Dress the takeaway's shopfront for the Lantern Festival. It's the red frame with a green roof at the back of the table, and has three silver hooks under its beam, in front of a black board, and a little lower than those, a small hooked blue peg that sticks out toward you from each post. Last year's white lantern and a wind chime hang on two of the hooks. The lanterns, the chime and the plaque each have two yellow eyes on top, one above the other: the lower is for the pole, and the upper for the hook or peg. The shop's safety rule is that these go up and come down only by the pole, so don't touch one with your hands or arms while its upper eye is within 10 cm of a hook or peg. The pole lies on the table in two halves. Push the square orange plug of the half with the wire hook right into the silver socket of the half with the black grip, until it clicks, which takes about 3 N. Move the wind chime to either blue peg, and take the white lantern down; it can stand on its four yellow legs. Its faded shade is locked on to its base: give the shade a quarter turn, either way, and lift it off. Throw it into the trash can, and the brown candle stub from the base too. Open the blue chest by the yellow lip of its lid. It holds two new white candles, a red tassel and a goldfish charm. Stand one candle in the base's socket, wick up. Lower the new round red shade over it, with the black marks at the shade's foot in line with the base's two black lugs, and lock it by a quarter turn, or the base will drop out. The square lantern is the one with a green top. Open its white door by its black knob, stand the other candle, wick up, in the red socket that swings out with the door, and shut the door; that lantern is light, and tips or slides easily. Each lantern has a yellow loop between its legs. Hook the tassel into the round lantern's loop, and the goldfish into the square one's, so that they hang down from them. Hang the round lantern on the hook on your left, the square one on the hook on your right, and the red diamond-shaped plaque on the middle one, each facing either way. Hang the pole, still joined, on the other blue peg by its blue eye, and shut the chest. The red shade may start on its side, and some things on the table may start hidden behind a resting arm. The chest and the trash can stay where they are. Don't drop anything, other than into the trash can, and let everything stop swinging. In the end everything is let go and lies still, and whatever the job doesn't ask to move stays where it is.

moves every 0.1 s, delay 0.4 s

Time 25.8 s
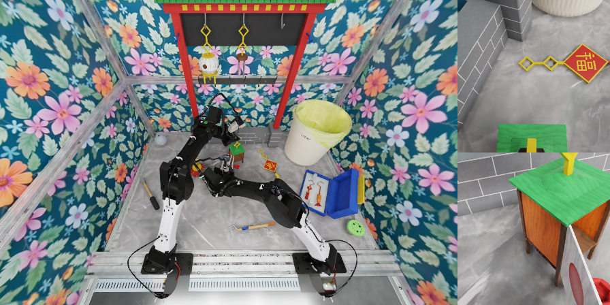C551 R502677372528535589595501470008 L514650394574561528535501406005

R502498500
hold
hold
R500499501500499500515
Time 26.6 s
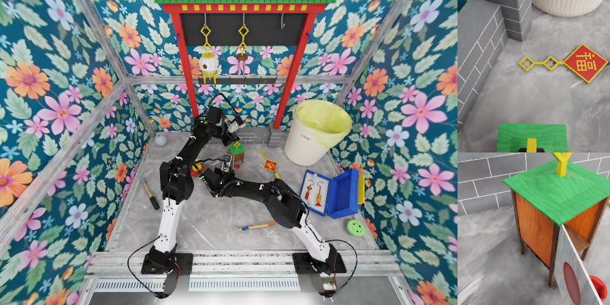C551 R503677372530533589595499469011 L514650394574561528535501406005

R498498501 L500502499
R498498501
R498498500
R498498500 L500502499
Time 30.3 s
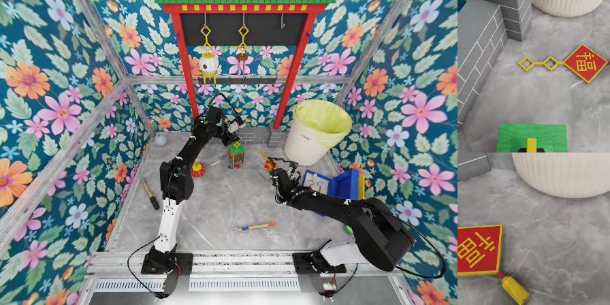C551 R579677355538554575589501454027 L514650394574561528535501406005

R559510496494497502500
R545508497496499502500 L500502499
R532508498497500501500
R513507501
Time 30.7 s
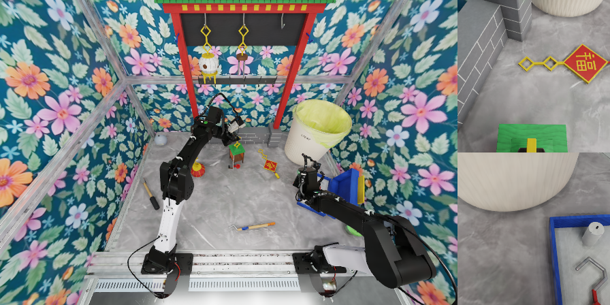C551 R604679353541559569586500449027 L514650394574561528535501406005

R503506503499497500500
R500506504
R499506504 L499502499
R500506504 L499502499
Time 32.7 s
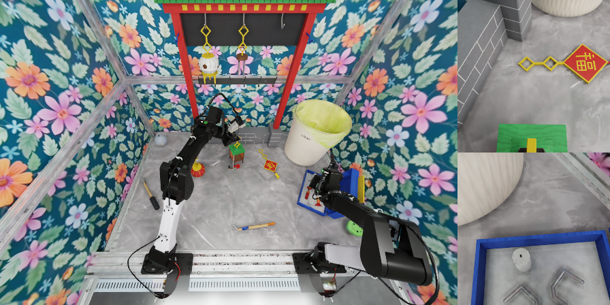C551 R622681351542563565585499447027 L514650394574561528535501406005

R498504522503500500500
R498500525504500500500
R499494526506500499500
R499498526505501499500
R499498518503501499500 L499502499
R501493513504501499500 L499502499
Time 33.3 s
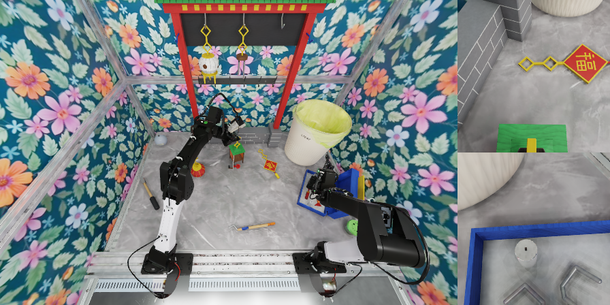C551 R621688353540566563585498448027 L514650394574561528535501406005

R505489515505501499500
R507489517506502499500
R508492518505502499500
R507492515505501499500
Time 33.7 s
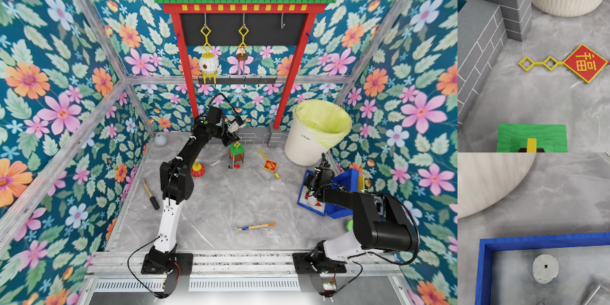C551 R620690358540566563586498448027 L514650394574561528535501406005

R507493513504501499500 L499502499
R508495512503501499500 L499502499
R508497512503501500500
R508498512
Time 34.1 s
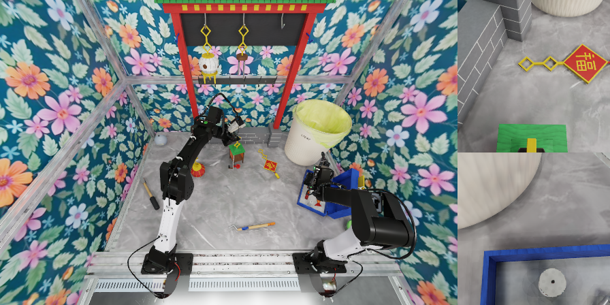C551 R620691360540565564586498448027 L514650394574561528535501406005

R506495510
R504492511503500500500
R503490510503500499500 L499502499
R503491510 L499502499
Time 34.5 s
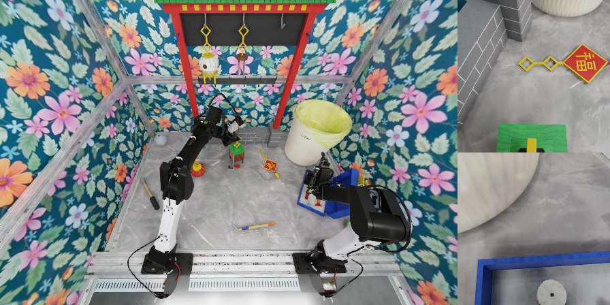C551 R622692361541565564585498447027 L514650394574561528535501406005

R503492508 L499502499
R503493508 L499502499
R503494506 L499502499
R502497503 L499502499
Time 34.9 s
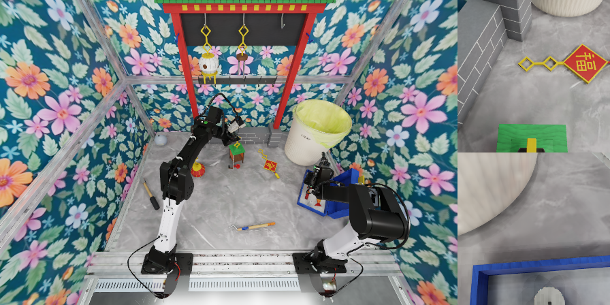C551 R622693362541565564585499447027 L514650394574561528535501406005

R502499501
L499502499
L499502499
hold
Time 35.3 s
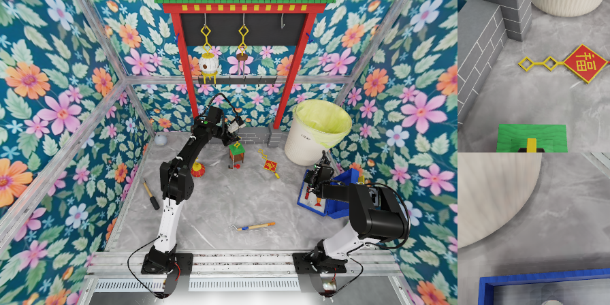C551 R623691364541564565585499447027 L514650394574561528535501406005

L499502499
R499500500500500500495
R500500500500500500495 L499502499
R500500500500500500492
R500500500500500500492 L499502499
R500500500500500500492 L499502499
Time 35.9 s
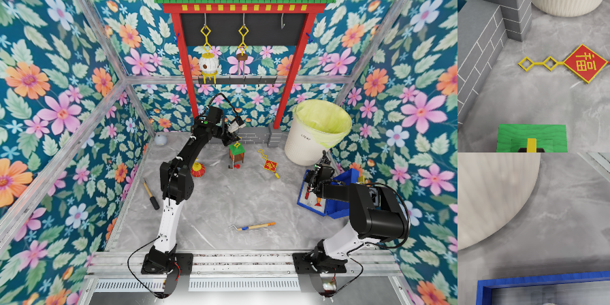C551 R623691364541563565585499447027 L514650394574561528535501406005

R500500500500500500492 L499502499
R499500500500500500493
R500500500500500500495 L499502499
R500500500500500500495 L499502499
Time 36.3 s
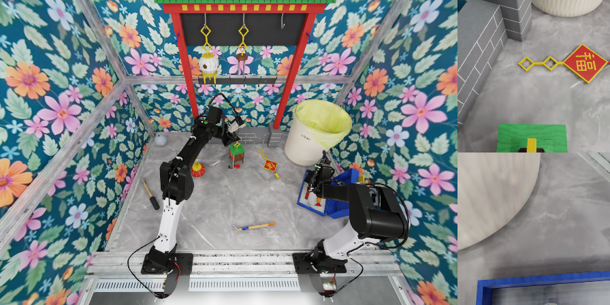C551 R623691364541563565585499447016 L514650394574561528535501406005

R499500500500500500506
L499502499
L499502499
L499502499
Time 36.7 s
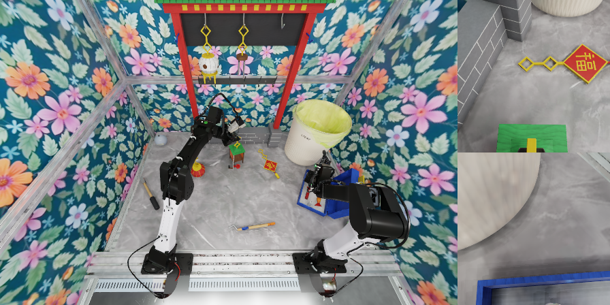C551 R623691364541563565585499447015 L514650394574561528535501406005

hold
L499502499
L499502499
hold
hold
L499502499
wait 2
L499502499
R500495495497500501500
R499491490495500501500 L499502499
R494476490496499501500 L499502499
R489462491498498501500 L499502499
R473460498502492500500 L499502499
R457468502503487500500
R437485501501481500500 L499502499
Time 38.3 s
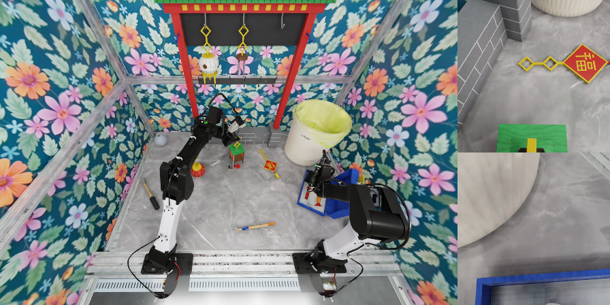C551 R623690363541565564585498447015 L514650394574561528535501406005

R427494500499478501500
R422496499499477500500 L499502499
R421496497499476500500 L499502499
R422494497500476500500 L499502499
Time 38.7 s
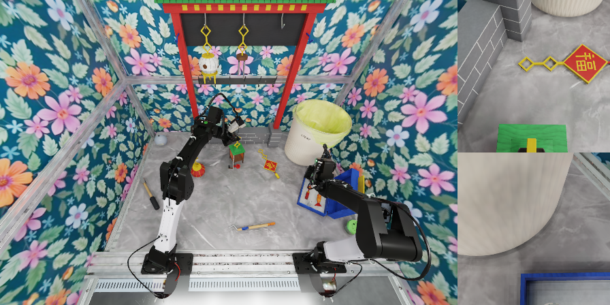C551 R614677365536562570589500454015 L514650393574561528535501406005

R423492499501475500500 L499502499
R421489501502475500500 L499502499
R419488504502474501500 L499502499
R418492503501474501500 L499502499
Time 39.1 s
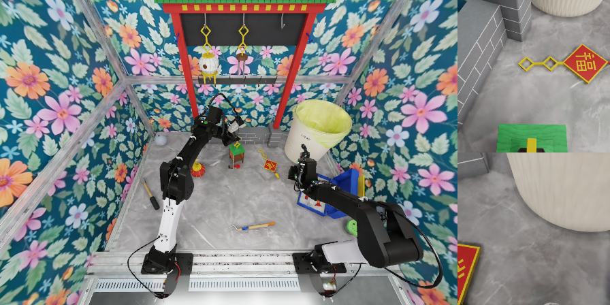C551 R588676366517562577598500479015 L514650393574561528535501406005

R419494502500473500500
R419494502501473500500 L499502499
R419493502501473500500 L499502499
R430495501501477500500 L499502499
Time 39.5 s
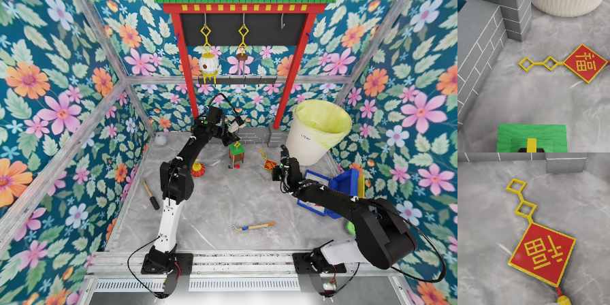C551 R562673367496560580600501505015 L514650393574561528535501406005

R441496501501481501500 L499502499
R457499501500486500500 L499502499
R467500503500489500500 L499502499
R473503506499492500500 L499502499
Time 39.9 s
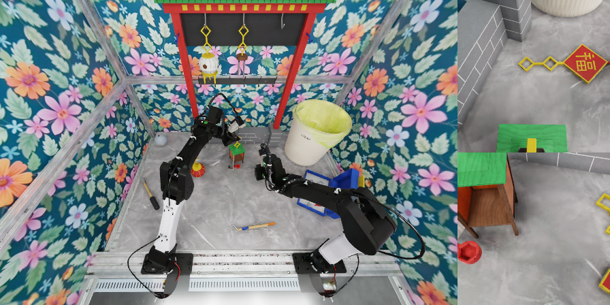C551 R537672368475559577595500531015 L514650393574561528535501406005

R476506507499493500500 L499502499
R481511511498495500500 L499502499
R486514513497497499500 L499502499
R488514514498498499500 L499502499
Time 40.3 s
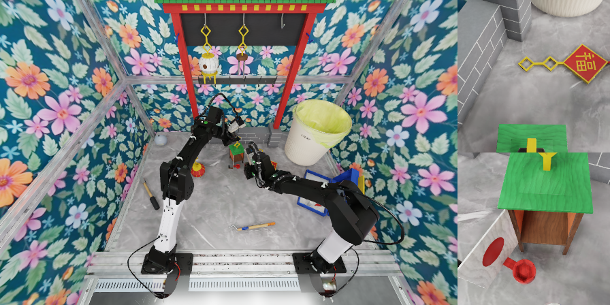C551 R524671370465558574590500543015 L514650393574561528535501406005

R490512513 L499502499
R493508506 L499501499
R495504502 L499502499
R497501500 L499502499
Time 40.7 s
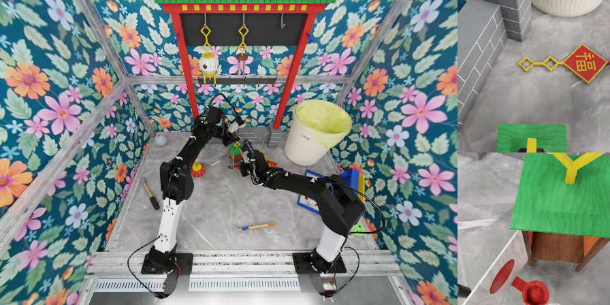C551 R519674375464559573590500545015 L514650393574561528535501406005

R497500500 L499502499
R497500500 L499502499
R497500500 L499501499
R498501499 L499502499
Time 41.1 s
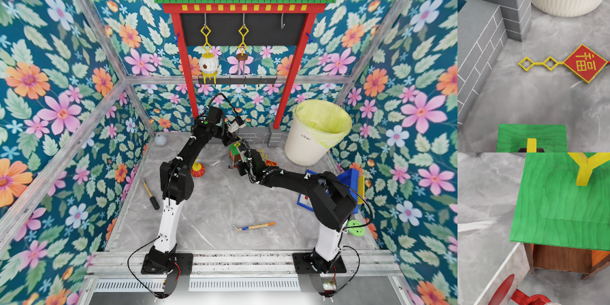C551 R517677377465560572589499545015 L514650393574561528535501406005

R499502499 L499502499
R500502499 L499502499
L499502499
L499502499
L499502499
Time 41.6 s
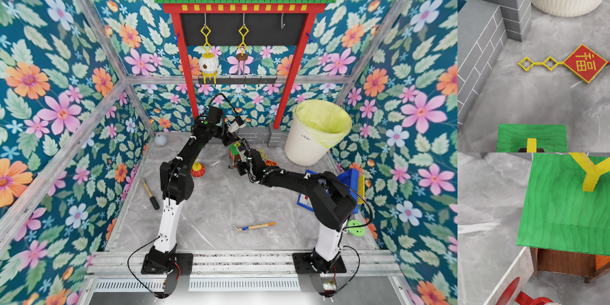C551 R516676377463559571589500546015 L514650393574561528535501406005

L499502499
L499502499
L499502499
L499502499
L499502499
R498505499498500499500 L499502499
R496509498
R496509498498499499500 L499502499
R498506498 L499501499
R498501498 L499502499
R498501499 L499502499
R498504499499500500500 L499502499
